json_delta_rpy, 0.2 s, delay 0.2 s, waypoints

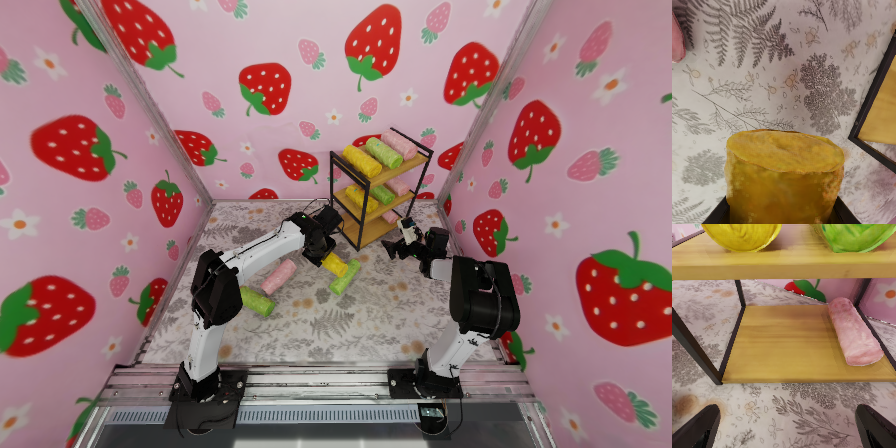R 451 -281 108, 77 52 -37, 56 -83 -1, 92. L 366 -11 119, 25 -11 -96, 73 -62 27, 50. Camera -52 -56 799, 64 0 -77, -1 -100 0

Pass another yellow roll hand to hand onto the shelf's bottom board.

{"right": {"position": {"x": -107.6, "y": 68.3, "z": 37.8}, "rotation": {"roll": -8.1, "pitch": -2.5, "yaw": 6.0}}, "left": {"position": {"x": -7.5, "y": -6.2, "z": 22.8}, "rotation": {"roll": -3.4, "pitch": -0.7, "yaw": 1.8}, "grip": 0.17}}
